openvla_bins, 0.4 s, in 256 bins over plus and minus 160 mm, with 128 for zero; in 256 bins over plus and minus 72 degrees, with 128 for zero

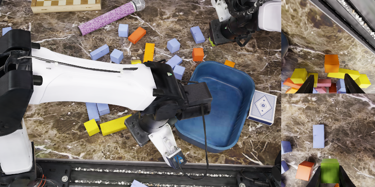R 231 -172 830, -12 1 99, 97 -20 12, 28. L 14 89 685, -10 35 93, -83 49 -27, 49. Camera 702, 0 -50 -87

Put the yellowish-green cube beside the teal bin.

128 128 129 128 128 128 44 129 127 128 128 129 128 133
